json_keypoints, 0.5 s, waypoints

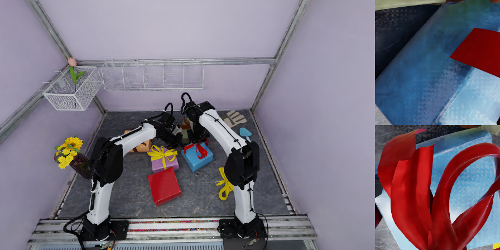R 355 -116 152, 3 2 -100, 20 -98 -1, 16. L 369 -44 85, -7 -65 -75, -8 -75 66, 0. Camera -52 -64 791, 64 0 -77, -1 -100 -1
{"right": {"points": [351.1, -118.7, 271.9, 350.8, -98.5, 152.2, 358.2, -133.9, 151.7]}, "left": {"points": [377.4, 34.4, 175.8, 367.7, -51.4, 91.9, 369.3, -36.4, 78.8]}}

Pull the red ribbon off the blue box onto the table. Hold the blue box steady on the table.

{"right": {"points": [343.7, -124.1, 299.6, 349.3, -103.6, 180.4, 355.5, -134.6, 179.6]}, "left": {"points": [374.1, 36.8, 153.2, 363.4, -42.7, 63.5, 364.4, -26.8, 51.4]}}
